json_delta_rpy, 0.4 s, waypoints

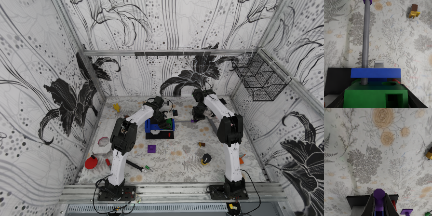R 419 -176 104, -4 11 -99, -100 -2 4, 15. L 396 8 97, 1 -60 -80, -100 -2 1, 66. Camera -129 58 895, 64 0 -77, -1 -100 -1

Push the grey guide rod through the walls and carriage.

{"right": {"position": {"x": 0.6, "y": 2.8, "z": 0.1}, "rotation": {"roll": -0.1, "pitch": 0.1, "yaw": 0.0}, "grip": 0.00}, "left": {"position": {"x": -0.8, "y": 2.7, "z": -1.1}, "rotation": {"roll": 0.5, "pitch": 0.7, "yaw": 0.4}, "grip": 0.26}}
